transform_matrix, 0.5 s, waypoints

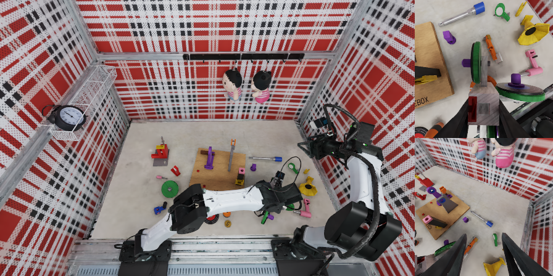R 346 -358 282, 72 41 -57, 49 -87 0, 61. L 179 -209 117, 44 -30 -85, -52 -86 4, 40. Camera -126 56 880, 64 0 -77, -1 -100 0
right matrix: 0.496 0.492 0.715 0.346 0.276 -0.871 0.407 -0.358 0.823 -0.005 -0.568 0.282; gripper: 0.061
left matrix: 0.734 -0.517 0.441 0.179 -0.422 -0.855 -0.302 -0.209 0.533 0.035 -0.845 0.117; gripper: 0.040

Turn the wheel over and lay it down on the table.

right gripper: 0.060
left matrix: 0.757 -0.497 0.425 0.181 -0.430 -0.868 -0.249 -0.204 0.492 0.006 -0.870 0.087; gripper: 0.000
